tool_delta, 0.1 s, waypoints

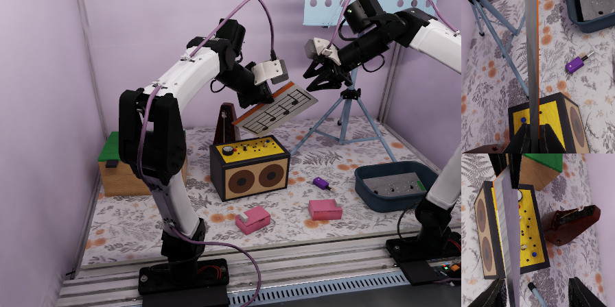R 200 313 865, -71 64 30, -10 -51 85, 35. L 98 353 847, 68 59 44, 16 46 -87, 4. Camera 688, 0 52 85, 100 -1 0

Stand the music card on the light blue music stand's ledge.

R498485514511503500499 L500499500501500500496
